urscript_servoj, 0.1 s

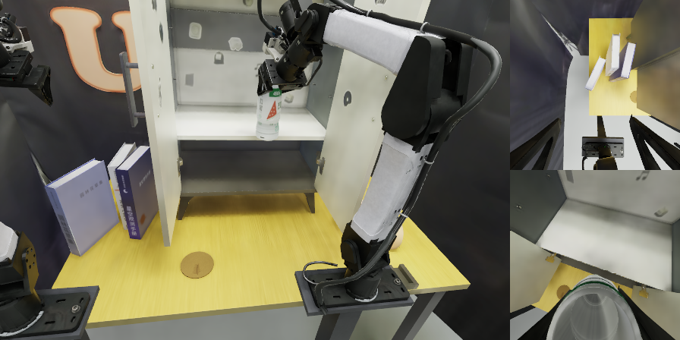R joints 19 88 96 -54 0 0, 392 -172 490, 66 24 -71, 34 -94 0, 59. L joints 12 77 98 -84 5 11, 275 357 490, 46 1 -89, 1 -100 -1, 92. Camera -321 -18 683, 84 -15 -52, -14 -99 7
servoj([0.3349, 1.5391, 1.6778, -0.9359, 0.0039, -0.0017]) # right
rq_move(92) # right
servoj([0.2145, 1.3514, 1.7174, -1.4743, 0.0946, 0.1943]) # left
rq_move(0) # left

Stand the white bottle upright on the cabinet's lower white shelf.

servoj([0.2102, 1.6559, 1.9787, -1.0734, 0.0035, 0.0028]) # right
rq_move(204) # right
